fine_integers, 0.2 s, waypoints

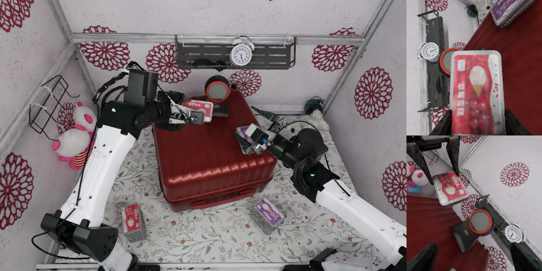R 339 -57 384, 69 72 10, 48 -55 69, 88. L 378 118 394, 62 -58 -54, -59 12 -80, 60. Camera -121 77 879, 64 -2 -77, -1 -100 1
33887,-5684,38382,-14793,-14782,-23019,8784,37850,11787,39429,-13880,21581,-13637,5960

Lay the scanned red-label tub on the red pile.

34129,-8717,35022,-19675,-10292,-21551,8838,34517,16246,38272,-18879,17452,-13598,4862
